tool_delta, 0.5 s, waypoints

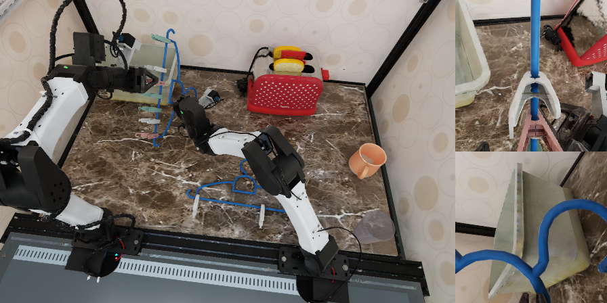R -140 698 627, -37 21 90, 33 94 -8, 6. L -219 576 590, 56 58 59, 82 -31 -47, 56. Camera 837, 2 86 51, 100 -3 0

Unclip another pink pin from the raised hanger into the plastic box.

R500499500501500500494 L491501510499498501459
